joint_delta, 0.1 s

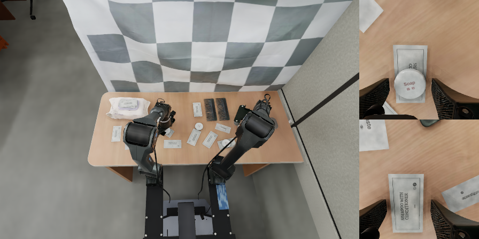R joints -37 106 -57 -3 47 -99, 243 -342 16, 0 0 -100, 89 -45 0, 61. L joints -15 93 -42 1 44 -70, 237 101 23, 1 -1 -100, 83 -55 1, 60. Camera -174 29 940, 46 0 -89, -1 -100 0

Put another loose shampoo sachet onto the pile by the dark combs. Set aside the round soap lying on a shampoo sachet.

R498505503499500495501 L499508498500502500501
